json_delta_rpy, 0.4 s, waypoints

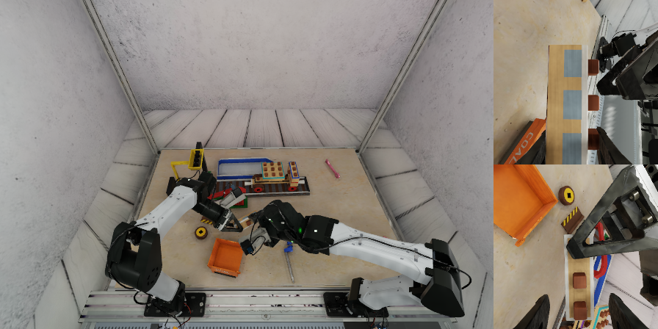R 201 35 208, 46 60 -66, 54 40 74, 55. L 205 90 176, -25 -79 -56, -68 -26 68, 43. Camera -125 54 880, 66 1 -75, 0 -100 -1

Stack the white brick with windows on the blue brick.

{"right": {"position": {"x": 20.7, "y": 22.8, "z": -25.6}, "rotation": {"roll": 0.1, "pitch": 0.0, "yaw": -0.2}}, "left": {"position": {"x": -0.1, "y": -0.1, "z": 0.0}, "rotation": {"roll": 0.0, "pitch": 0.1, "yaw": 0.1}, "grip": 0.00}}
